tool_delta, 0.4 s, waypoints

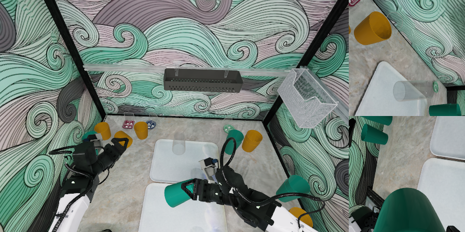R 61 631 232, -76 53 37, 62 75 21, 65. L -223 604 393, 34 41 85, 57 -80 16, 91. Camera 852, 1 72 69, 100 -1 0

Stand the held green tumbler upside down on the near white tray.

R411506498452485458459 L580425485543508543501
